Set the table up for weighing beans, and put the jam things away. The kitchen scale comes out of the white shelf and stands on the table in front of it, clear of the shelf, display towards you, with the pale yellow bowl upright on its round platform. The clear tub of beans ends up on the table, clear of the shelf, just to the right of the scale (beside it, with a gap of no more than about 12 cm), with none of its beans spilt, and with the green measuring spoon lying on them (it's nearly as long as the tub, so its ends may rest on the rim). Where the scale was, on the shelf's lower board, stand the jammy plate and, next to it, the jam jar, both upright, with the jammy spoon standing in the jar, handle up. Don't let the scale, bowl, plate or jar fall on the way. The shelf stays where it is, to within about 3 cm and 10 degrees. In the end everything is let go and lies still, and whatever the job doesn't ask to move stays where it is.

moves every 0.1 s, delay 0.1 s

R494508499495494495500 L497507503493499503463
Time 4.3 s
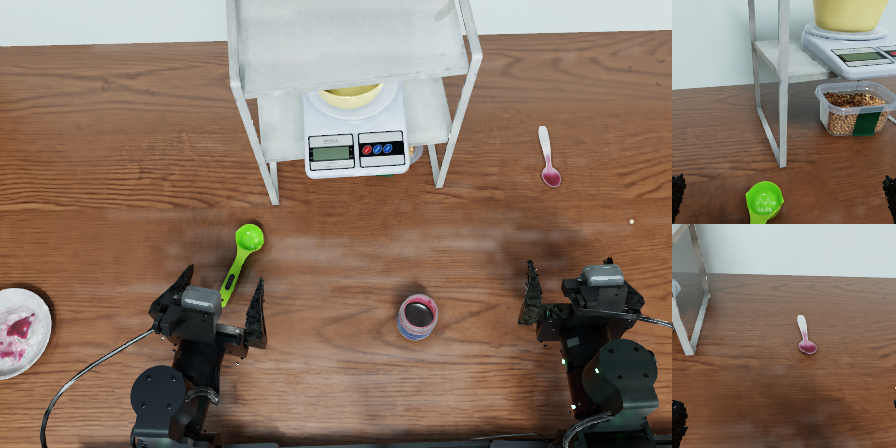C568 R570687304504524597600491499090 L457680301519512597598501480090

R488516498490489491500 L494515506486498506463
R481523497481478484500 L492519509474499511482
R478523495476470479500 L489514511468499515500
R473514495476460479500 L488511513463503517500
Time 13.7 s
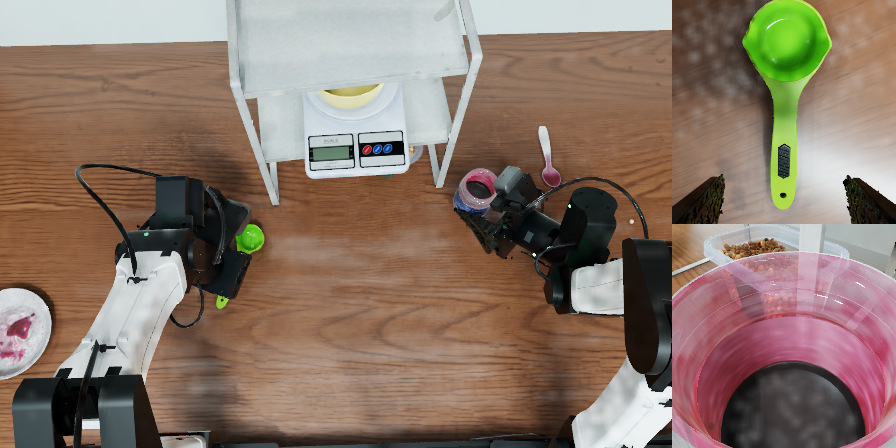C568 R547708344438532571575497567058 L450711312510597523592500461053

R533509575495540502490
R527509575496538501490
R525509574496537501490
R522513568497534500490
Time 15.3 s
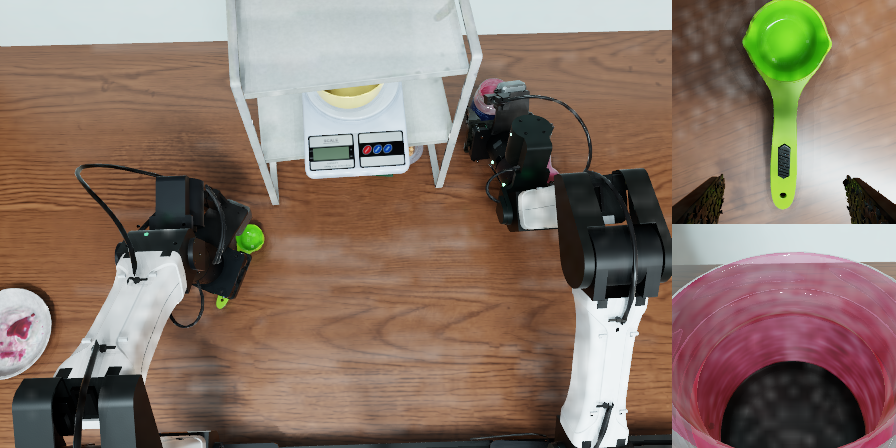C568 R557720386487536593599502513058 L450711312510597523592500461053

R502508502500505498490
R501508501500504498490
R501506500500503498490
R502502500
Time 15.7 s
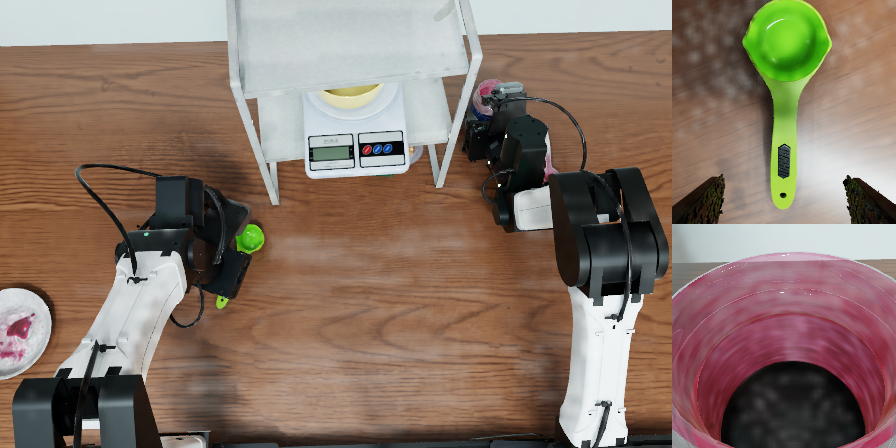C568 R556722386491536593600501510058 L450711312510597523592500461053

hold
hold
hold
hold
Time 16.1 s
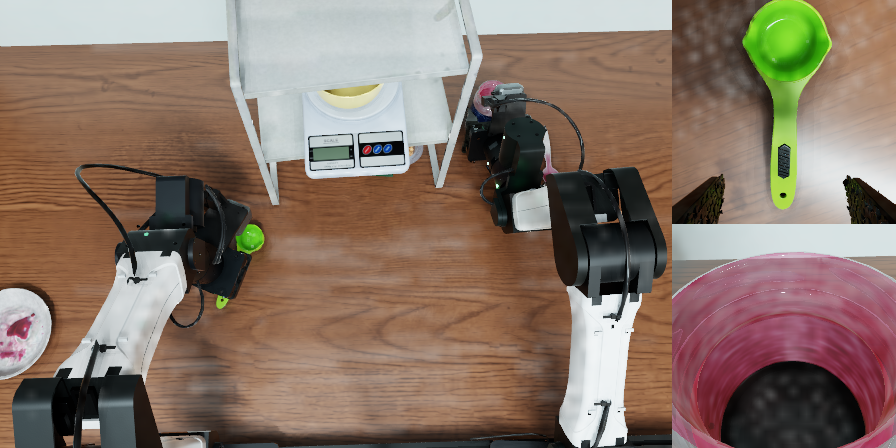C568 R557722387492536593600500508058 L450711312510597523592500461053

hold
R499500500500499500522
R499500501500499500522
R499500500500499500518
R499504498
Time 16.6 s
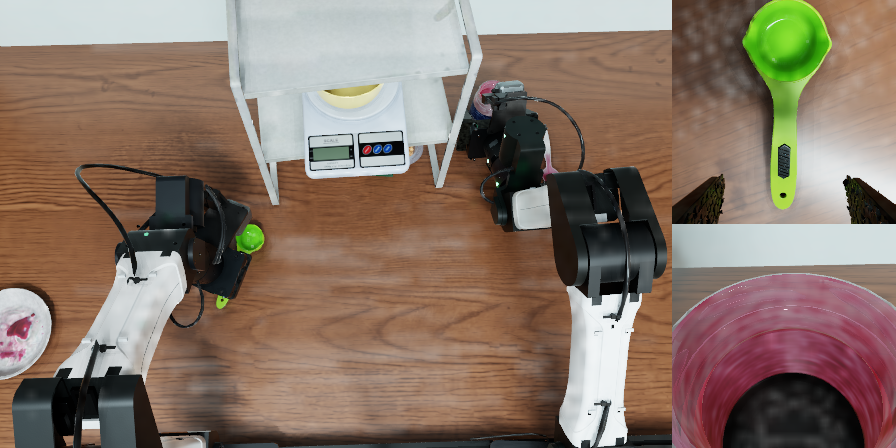C568 R557721387492534594600500508078 L450711312510597523592500461053

R500505487
R501504477
R502504465497500500500
R503498460497500500500
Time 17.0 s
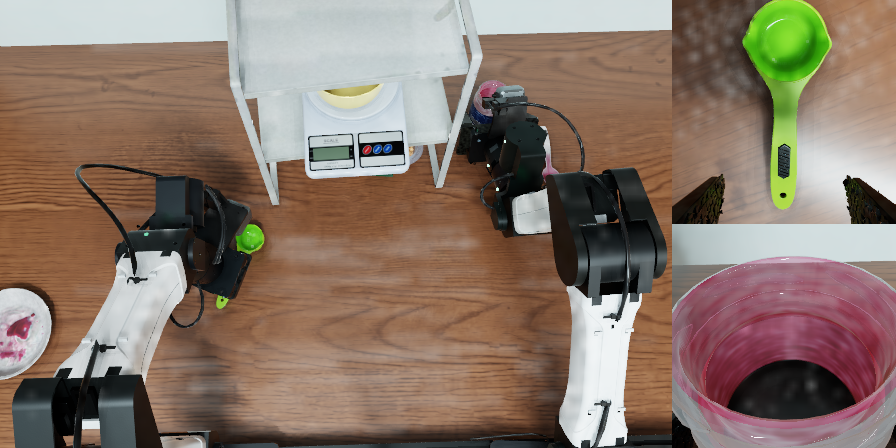C568 R557723384492535593600500508078 L450711312510597523592500461053

R503481457500499499500
R503472454501497499500
R499471440500493489500
R493473430498488481500
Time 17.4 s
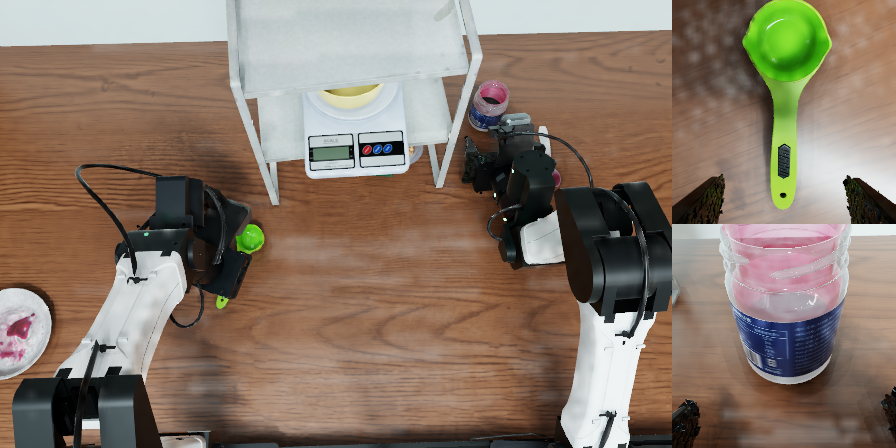C568 R558720369492537592600499510078 L450711312510597523592500461053

R475480426497482467500
R457486428497477456500
R438494436498473448500
R435497444500472444500
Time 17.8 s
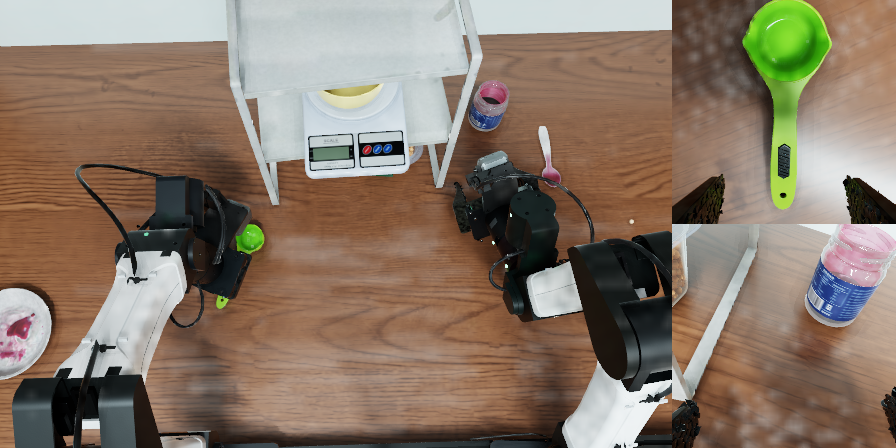C568 R548713346484543589590470531078 L450711312510597523592500461053

R435492458504475443500
R436486468508477443500
R441475486512485445500
R444461504516491447500
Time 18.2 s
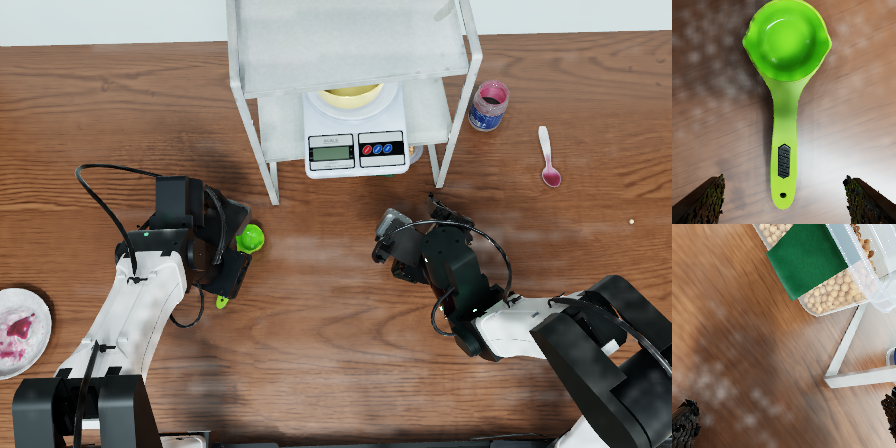C568 R521714330480554582543430557078 L450711312510597523592500461053

R467463515517501457500
R489478518515508465500
R510500519508510475500
R517510521503509484500
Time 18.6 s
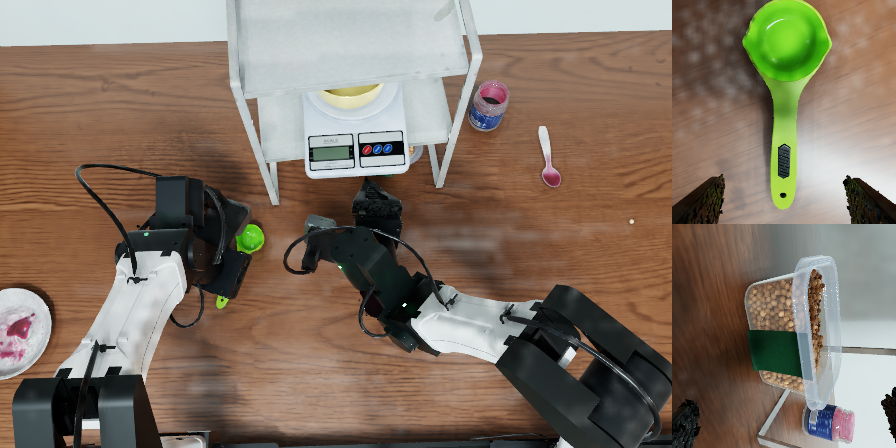C568 R505703334492544589508411545078 L450711312510597523592500461053

R513508514501506491500
R511504509501504495500
R509501505501503497500
R508501504501503498500
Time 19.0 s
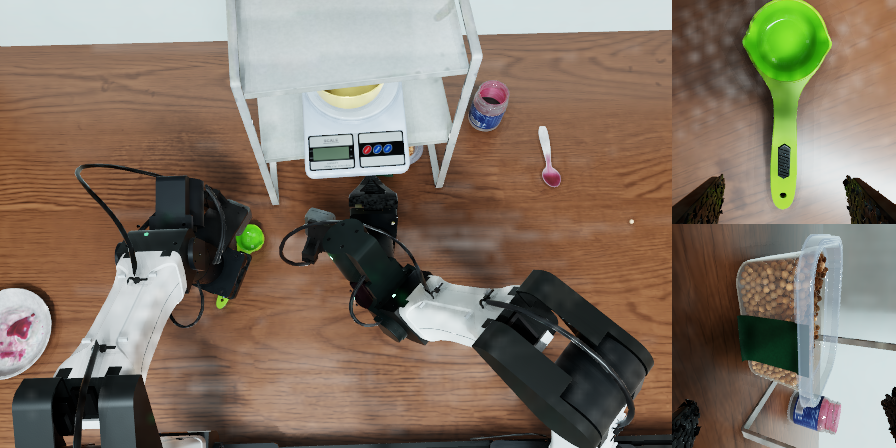C568 R506704337500543590501410543078 L450711312510597523592500461053

R508502503500503498500
R508502503500503498500
R507502502
R504502501
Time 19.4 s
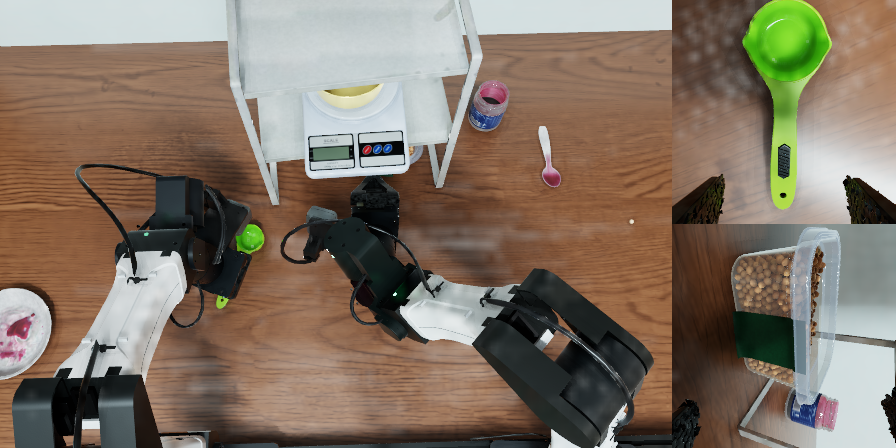C568 R507704338501542591501409542078 L450711312510597523592500461053

R502501500
hold
hold
hold
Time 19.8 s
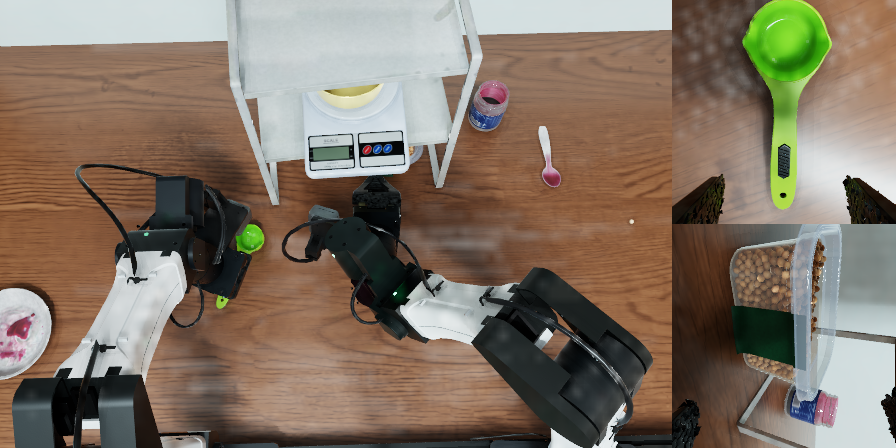C568 R508705338503542591501409542078 L450711312510597523592500461053

R501503510500500500463
R501506520500500500463
R502510528500500500483
R500511529
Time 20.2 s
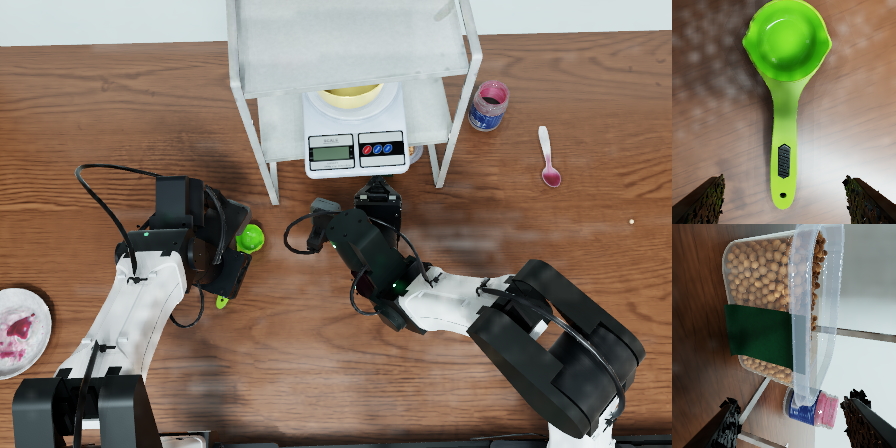C568 R509706342505542591501409542043 L450711312510597523592500461053

R497508524
R495505520500497501500
R493503517500497502500
R493502516500497502500
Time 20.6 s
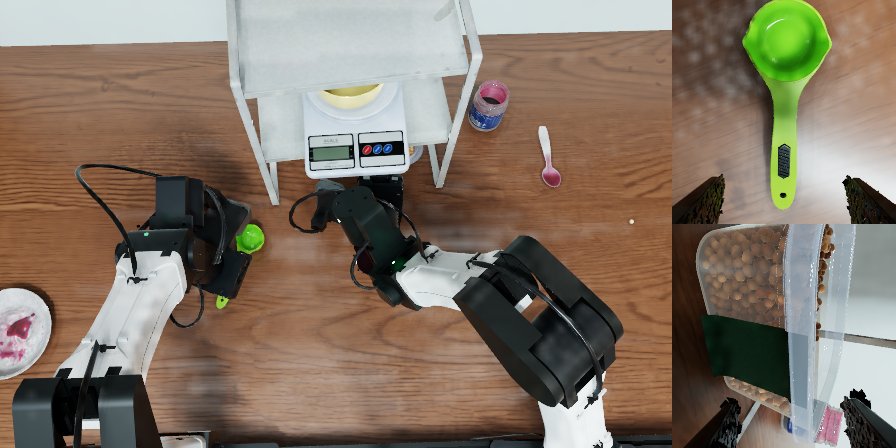C568 R511709351507542591501409542042 L450711312510597523592500461053

R495502515500497502500
R496503515500497501500
R495503510500497501500
R494502504500497501500
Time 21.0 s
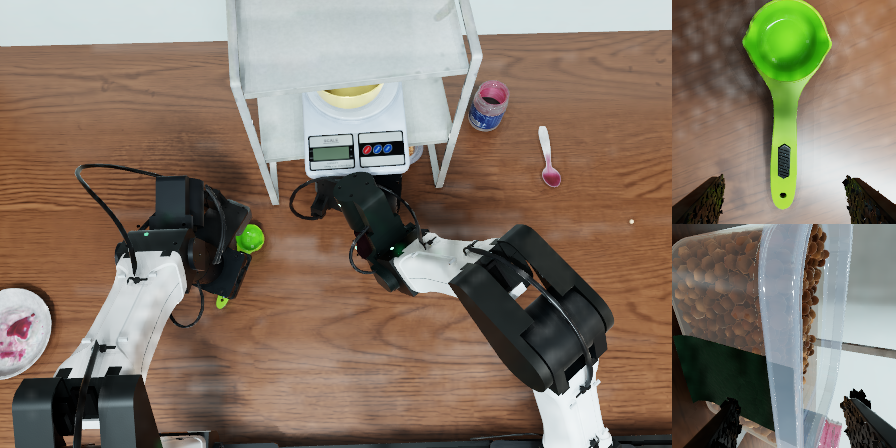C568 R511709356507542591501409542042 L450711312510597523592500461053

R494501501500497501500
R494500500500497502500
R494500500500497502500
R494500500500497502500
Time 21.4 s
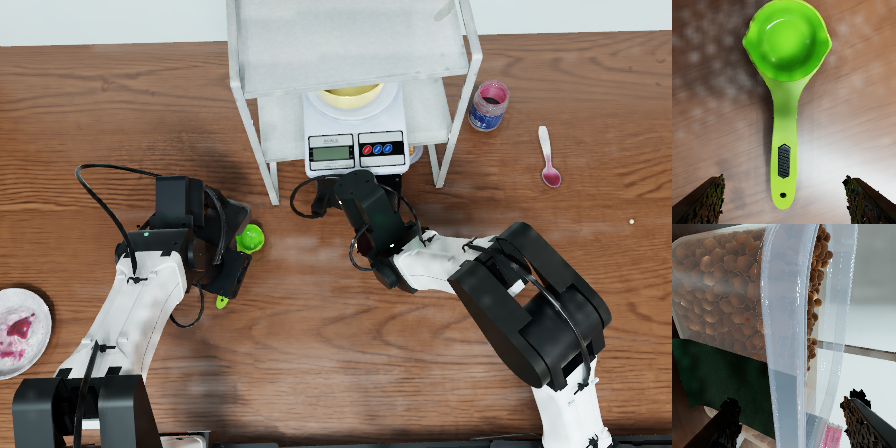C568 R510710357506542591501409542042 L450711312510597523592500461053

R496500500
R497500500
hold
hold
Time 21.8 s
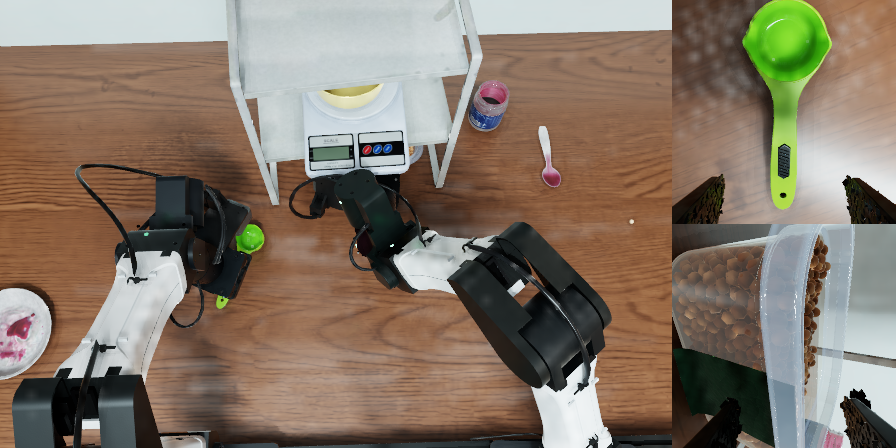C568 R509710357504542591501409542042 L450711312510597523592500461053

hold
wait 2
R500500500500500500495
R500500500500500500495
R501500500500500500494
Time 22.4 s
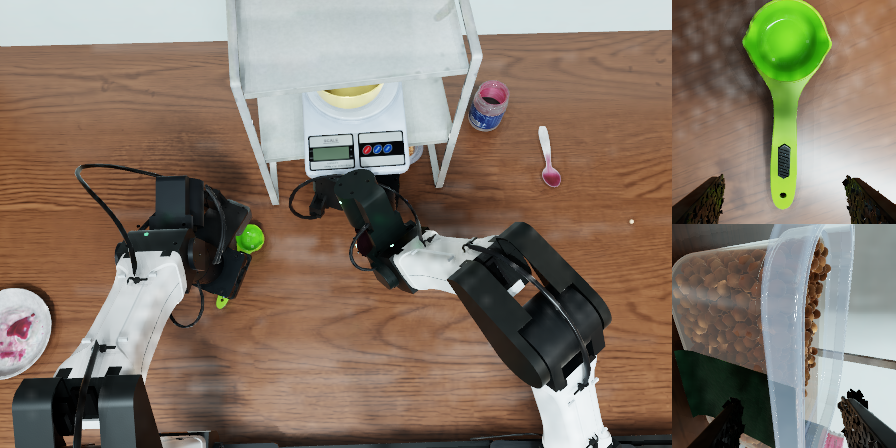C568 R509710357503542591501409542039 L450711312510597523592500461053

R500500500500500500494
R500500500500500500494
R500500500500500500494
R500500500500500500494
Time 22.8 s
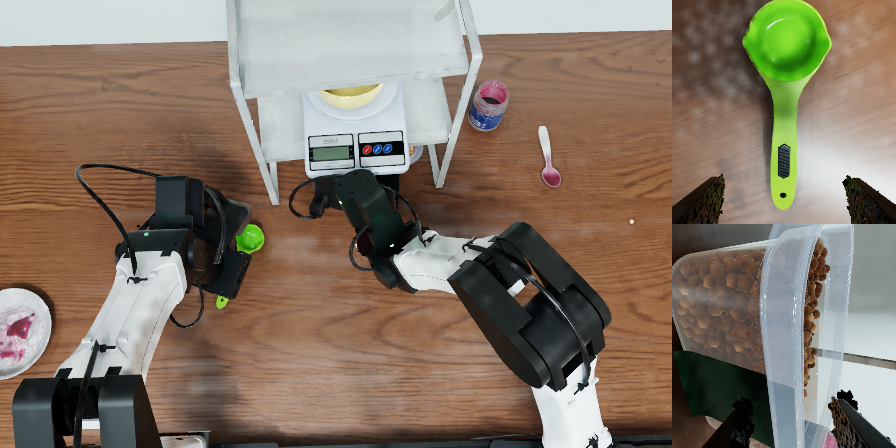C568 R509710357503542591501409542031 L450711312510597523592500461053

R501500500500500500494
R501500500500500500494
R500501499500500500494
R501500500500500500494
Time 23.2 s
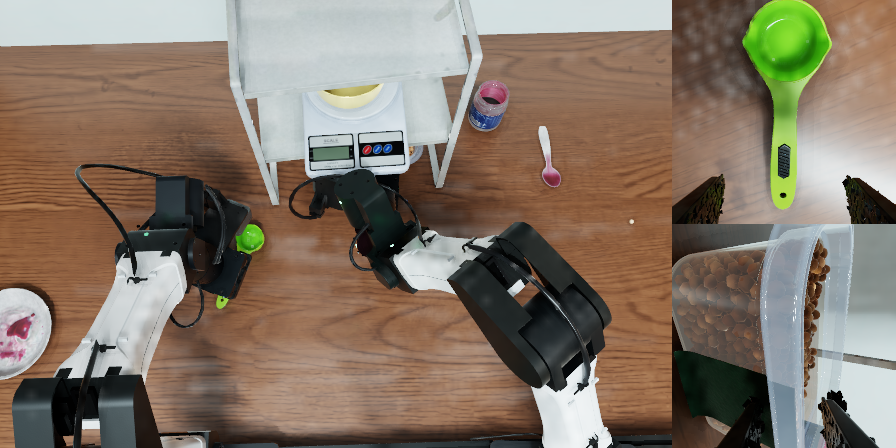C568 R509710357503542591501409542022 L450711312510597523592500461053

R501500500500501500494
R501500499500501500494
R501500500500501500494
R501499500500501500495
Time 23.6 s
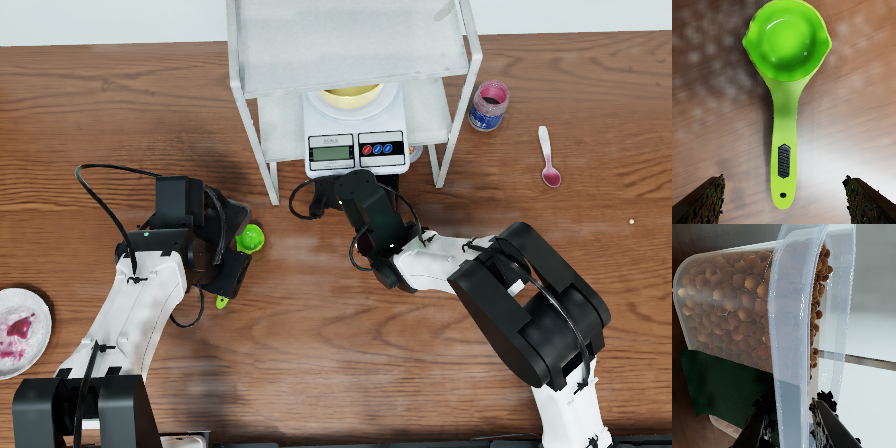C568 R509710357503542591501409542015 L450711312510597523592500461053

R501499500500501500495
R501499500500501500495
R501499500500501500507
hold
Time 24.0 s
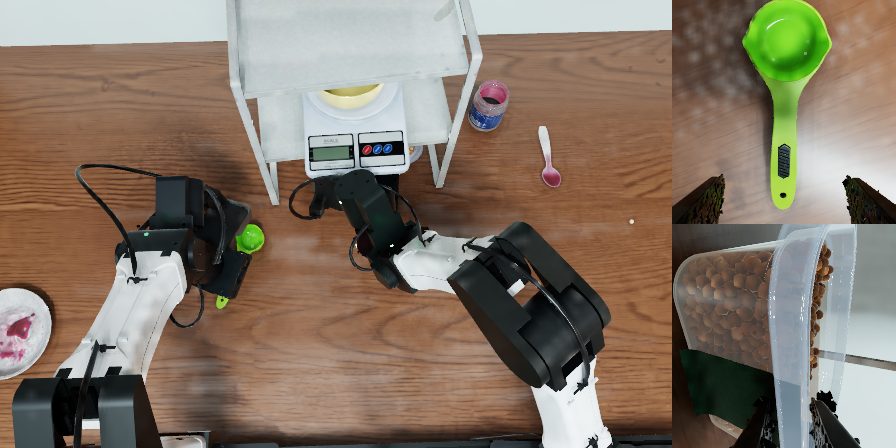C568 R509710357503542591501409542014 L450711312510597523592500461053

hold
hold
R501495494501501500504
R501491489
R503491481
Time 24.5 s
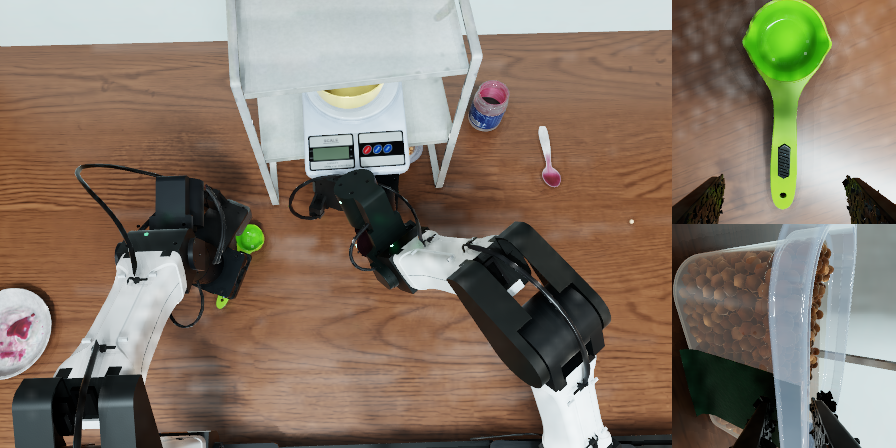C568 R509710357503542591501409542014 L450711312510597523592500461053

R506491474
R505491464501499500500
R503491458
R502491455
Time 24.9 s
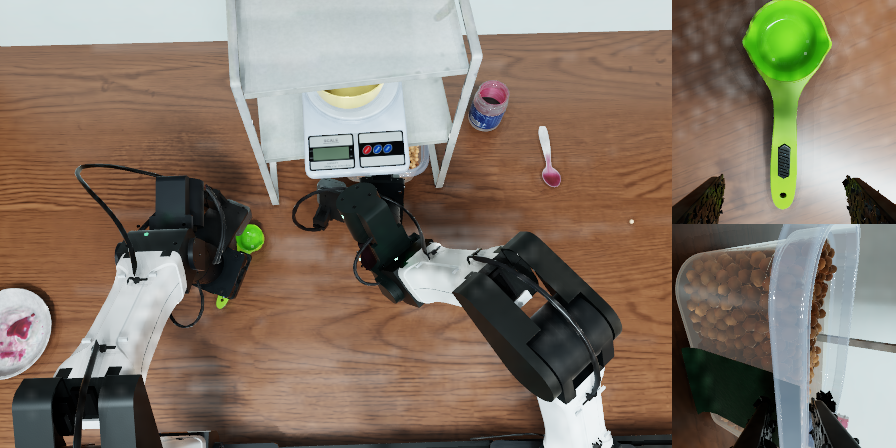C568 R511710350505543590501410543014 L450711312510597523592500461053

R501491454502498501500
R501490455502498501500
R502490455502498501500
R503490456502498502500
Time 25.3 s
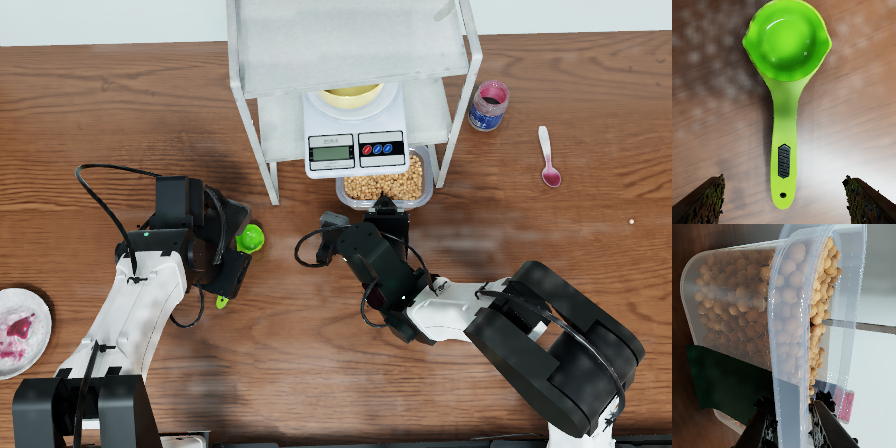C568 R512710334503544590499410544013 L450711312510597523592500461053

R504490456502499502500
R510490458503499502500
R515489460503498502500
R525490467503497502500
